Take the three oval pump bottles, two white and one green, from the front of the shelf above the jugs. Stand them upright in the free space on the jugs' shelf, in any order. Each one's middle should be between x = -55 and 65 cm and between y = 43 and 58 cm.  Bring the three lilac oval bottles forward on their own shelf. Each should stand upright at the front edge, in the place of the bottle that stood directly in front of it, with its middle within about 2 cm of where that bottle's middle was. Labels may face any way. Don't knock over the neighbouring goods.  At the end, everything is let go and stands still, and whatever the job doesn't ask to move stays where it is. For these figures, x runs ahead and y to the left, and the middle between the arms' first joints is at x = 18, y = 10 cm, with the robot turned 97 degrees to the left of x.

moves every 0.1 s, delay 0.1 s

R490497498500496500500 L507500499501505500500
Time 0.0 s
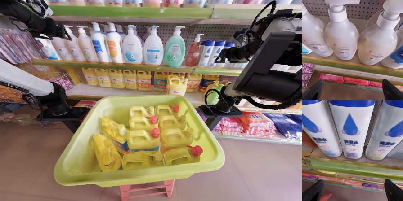C538 R610529391496556583600500505094 L376508402494554584600500507094

R480493497501491500500 L513500497502509500500
R466488495502486500500 L523500496503515500500
R458483492503483500500 L530498494505520500500
R465481492504487500500 L528495494506519500500
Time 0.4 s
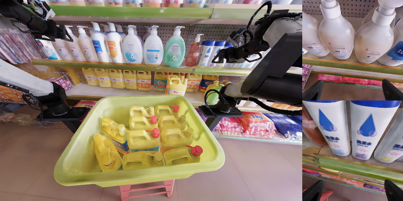C538 R603529391486556582599500517094 L379509401499554584600500501094

R472481493505492502472 L533494493506522500500
R476482495505496503472 L536495493507525499500
R475480496506496503485 L540495492507527499500
R478476500509499503500 L542496490507529498500
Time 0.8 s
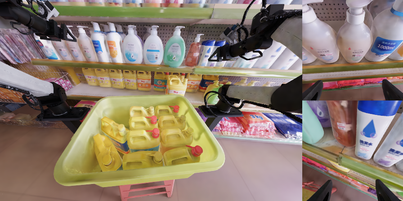C538 R591526389472554579594500534067 L387509400515550585598499483094

R485473504511503503500 L544494490508530498500
R488471506513505504500 L545495488508530497500
R491470509514508505500 L546495487508531497500
R492470510515509506500 L547494486508531496500
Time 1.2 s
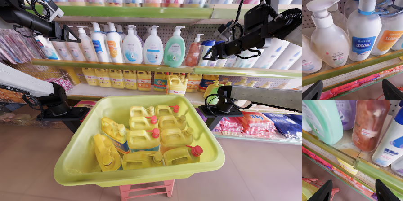C538 R581523387463551577590499544067 L397509398536546581592498460094

R490469511515510508500 L546494486509531495500
R490469512516511509500 L545497486509531494500
R484468514517511511500 L544497486510530493500
R478467516518511512500 L544495486512530493500
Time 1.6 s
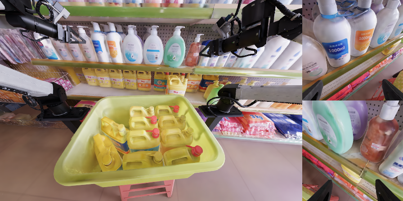C538 R573518386458541581588497547067 L408510395559540571578496437094

R487473516514512510500 L532492489511522494500
R485471518515513511500 L529491489511521494500
R482467518516514513500 L530491489510521493500
R481470514515511512500 L528493489509520494500
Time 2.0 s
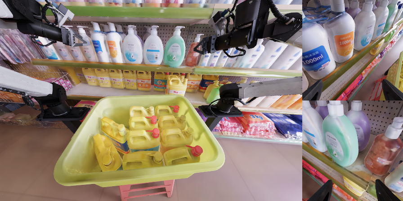C538 R567513389459531586590495544067 L416511393572533561565496425094

R478470514515511512500 L530494488509521493500
R480468515516513512500 L532494488509523491500
R477467515517513512500 L537497487508526489500
R478469515516514511500 L537497487507527488500
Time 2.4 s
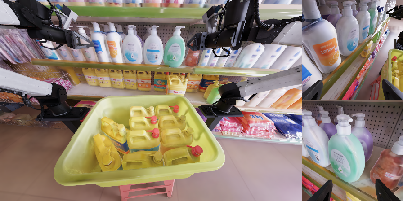C538 R556507393464516592593495537067 L426512390585524546548499412094

R482470515516514511500 L536495487506526488500
R486469512515513511500 L533492487505525488500
R494473508512511510500 L524490489505519490500
R495476506510510508500 L518490490504516492500
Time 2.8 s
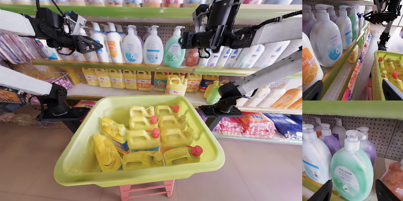C538 R547504398474503596596493527067 L437514387596515525526497403094

R497477505509509508500 L514492491503513493500
R495482505508508506500 L513493490503512494500
R497485502506506506500 L510495491502510496500
R498484501506505506500 L506495493501507497500
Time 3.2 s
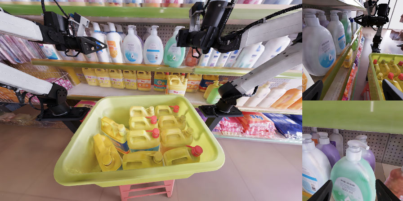C538 R544501400480496598598494519067 L440514387598510517517498401094

R498485500505504506500 L504495494500506498500
R496487501505504504500 L503496494499505498500
R495487501505504504500 L503498494499505498500
R495486501505504504500 L503498495499504499500
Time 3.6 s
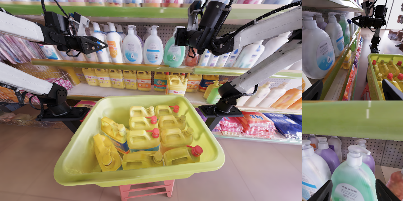C538 R543499401485491598599495515067 L441513386599508514514499401094

R497486500504503504500 L502499496499503499500
R499486499503502504500 L501500497
R501486498502501505500
R500488498502500504500
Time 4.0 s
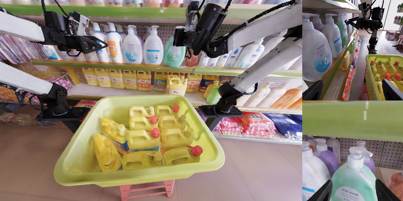C538 R541498402488488599599495511067 L442513385599507511511499401094

R499489498501500504500
R499490498501500503500
R499492498
R499496499
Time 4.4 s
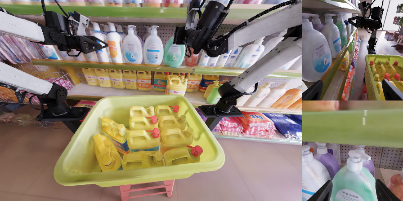C538 R542497402489487599599497511067 L442512385599507510511498401094

hold
hold
hold
hold
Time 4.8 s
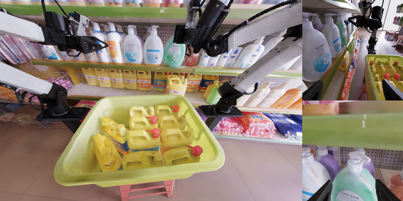C538 R541496402489486598599498511067 L442513385599507510511498401094

R500501510502500500500
R500503520503500501500
R499503529504499501500
R498501532505498501500
R495497529505496502500
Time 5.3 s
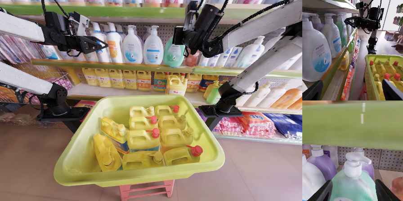C538 R542497408492485599600496507067 L442513385599507510511498401094

R492493526505495503500
R493492517504495504500
R495493509503495504500
R496495503502496504500
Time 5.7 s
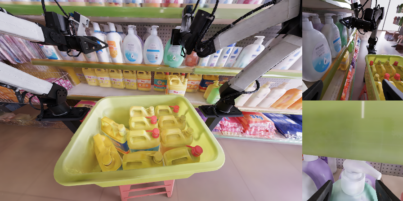C538 R541497415491482598600495508067 L442513385599507510511498401094

R498496503502497503500
R499496503501497503500
R500497503501497503460
R500498502501498502460
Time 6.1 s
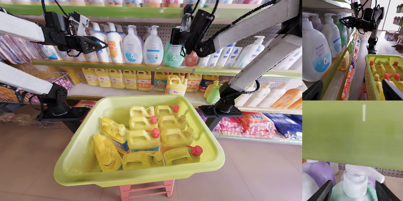C538 R540496415490481598599497510057 L442513385599507510511498401094

R500499501501499501460
R499501501500499499466
R499501500500499499466
R499501500500499499466
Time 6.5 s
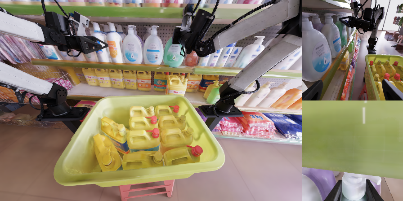C538 R540496416489481598599499511036 L442513385599507510511498401094

R499492500
R499483500
R500484500
R501484499
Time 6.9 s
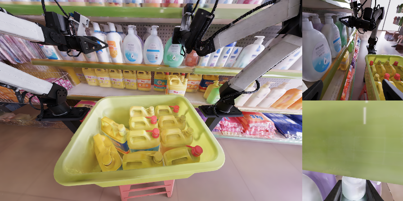C538 R540496416488482598599497511036 L442513385599507510511498401094

R503485498
R503485497
R504484497502500502490
R504485497502500502490
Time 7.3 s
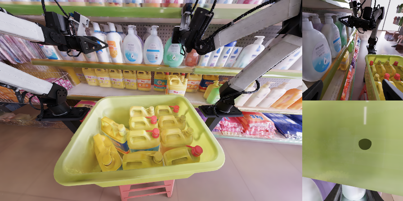C538 R539495417488483598599496511036 L442513385599507510511498401094

R504485497502500503490
R504485496503500503490
R504486497503500503490
R505486497503501504490
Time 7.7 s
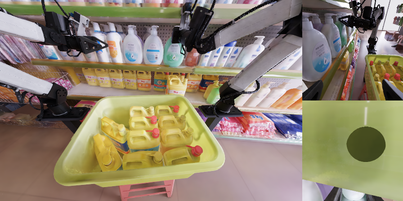C538 R539495417488484598599495512036 L442513385599507510511498401094

R505483497503501504490
R505479497503501504490
R505480497503501504490
R505480497504501505490
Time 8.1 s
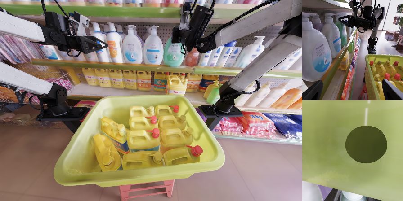C538 R539495417487485598599493512036 L442513385599507511511498401094

R506478497504501507490
R506476497504501507490
R506477497504501507490
R507477497505501508490
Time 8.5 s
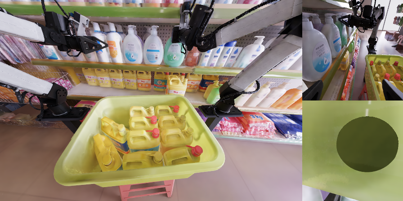C538 R538495417487486598599491512036 L442513385599507511511498401094

R507477496505501509490
R507477496505501509490
R507477496505501509490
R508477497505501509490
R508477497505501509490
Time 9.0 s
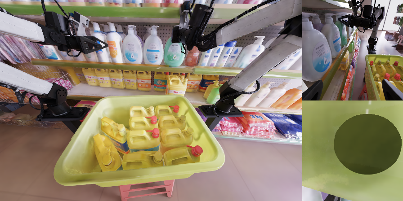C538 R538495417487487598599491512036 L442513385599507511511498401094

R507478497505501509490
R505480497505500509490
R504485498504500508490
R502490498503499506490
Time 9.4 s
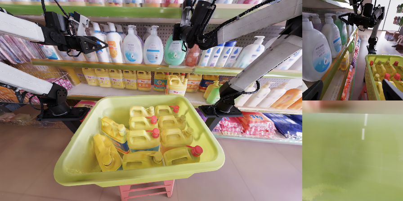C538 R540492417488485598599492511036 L442513385599507511511498401094

R500493499502499504490
R499496499502499503490
R499497499
hold
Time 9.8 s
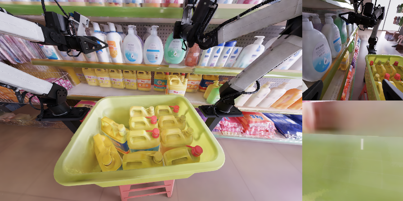C538 R540490416489482598599496510036 L442513385599507511511498401094

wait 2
R498501500
hold
R499501500
R499501501
R499501500
R498501500
R498503493499499500490
R500506486497499500490
R502510480495500499490
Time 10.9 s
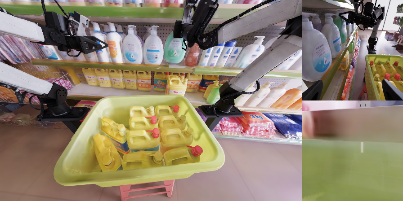C538 R540489416489481598599498510036 L442513385599507511511498401094

R506515476492500499490
R508520474491502497490
R509526474491503495490
R506524465493503494490
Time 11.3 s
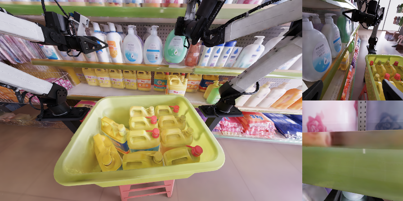C538 R541488410489483598599501512036 L442513385599507511511498401094

R502518452496501496490
R493511456499500497490
R489510466500503496490
R477513479500504495490
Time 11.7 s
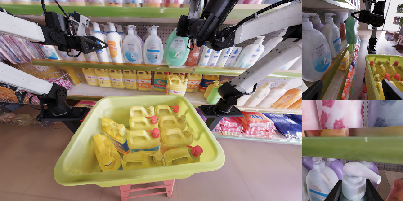C538 R539488396485484598599504515036 L442513385599507511511498401094

R461519489499502491490
R457519495500500488490
R452511495501497489490
R448505494503494491490
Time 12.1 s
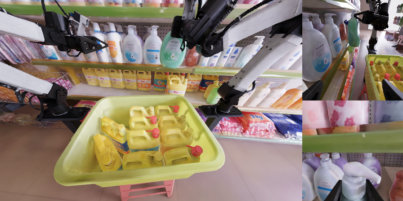C538 R533490392490486598599506510036 L442513385599507511511498401094

R448505494503493490490
R442510493504492488490
R438513492504491486490
R441513493504492485490
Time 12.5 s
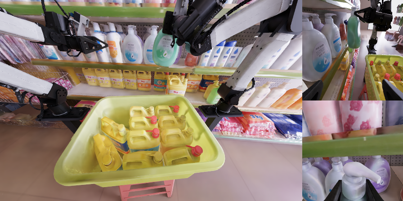C538 R523488391491485598599511510036 L442513385599507511511498401094

R438513492504491485490
R437512492505490485490
R440512492505490485490
R437513491506490485490
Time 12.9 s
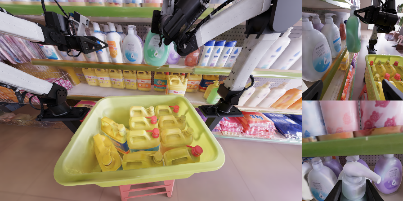C538 R511487391490485598599512512036 L442513385599507511511498401094

R433514490506489484490
R436513490506489484490
R437513489506488484490
R440513489507488483490
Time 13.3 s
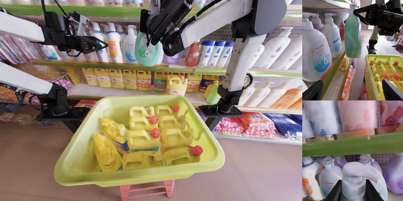C538 R500487390489484598598513513036 L442513385599507511511498401094

R440513490507488482490
R442515490507488481490
R449517490507489480490
R452517490507489481490
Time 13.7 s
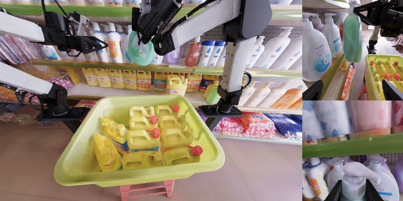C538 R492486389488484598598515514036 L442513385599507511511498401094

R454516490507489481490
R454515490507489481490
R455514490507488481490
R455514490507488481490
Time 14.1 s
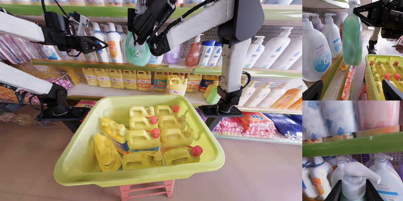C538 R489487389488484598598515515036 L442513385599507511511498401094

R455515490507488481490
R455515490507488482490
R457517490507488482490
R461517490507489482490
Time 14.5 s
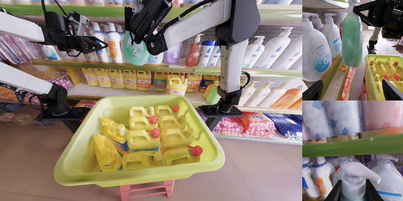C538 R486486389487483598598514515036 L442513385599507511511498401094

R463516490507489483490
R464515490507489483490
R465514490507489483490
R466514490507489483490
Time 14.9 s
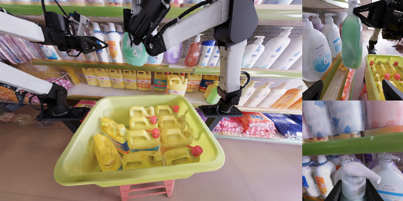C538 R484487389486483598598512516036 L442513385599507511511498401094

R468513491506490484490
R473511493505491486490
R480508496504494488490
R488504498503496491490
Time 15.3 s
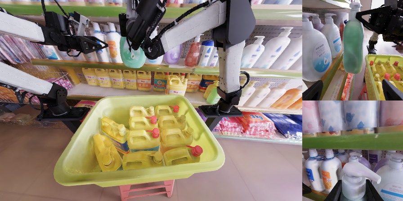C538 R479490387479481596597505522036 L442513385599507511511498401094

R494503500501499493490
R499502501500500496490
R502502502
R504500502
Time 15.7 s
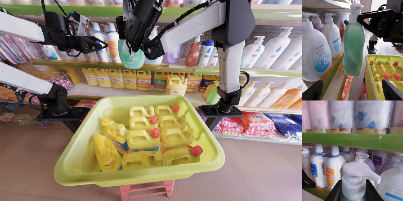C538 R475491386472480594596497528036 L442513385599507511511498401094

R505499502
R506499502
R505499502
R505499502
R505499502
R505499502
R505499502 L512503503500504501500
R505499502 L525505505500508503500
R504499501 L536507509500511504500
